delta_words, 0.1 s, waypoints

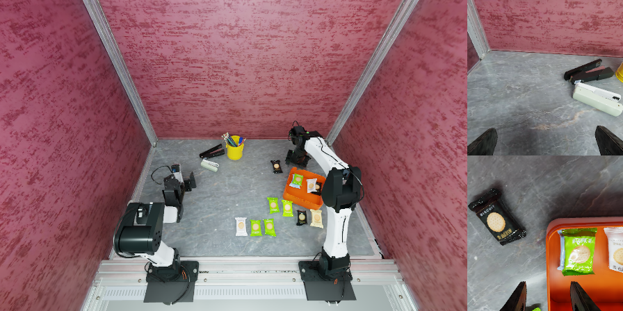R 316 778 581, 6 99 15, 90 1 -43, 40. L -244 778 526, -6 28 96, 100 -5 7, 92. Camera 893, 1 77 64, 100 -1 0

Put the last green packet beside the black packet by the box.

R right 30 up 3 near 22 tipaway 1 cw 1 tipright 2 open 12 L right 0 open 1
